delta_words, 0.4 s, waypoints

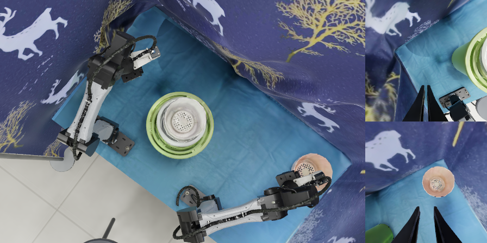R 379 1441 -36, 48 79 38, 44 15 -88, 28. L -147 1395 336, 32 91 27, 37 14 -92, 7. Camera 1690, 0 99 10, 100 0 0

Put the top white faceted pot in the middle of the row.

R left 110 up 34 away 51 tipnear 3 ccw 15 tipleft 9 open 1 L right 13 down 7 near 58 tipaway 4 cw 30 tipleft 6 open 1
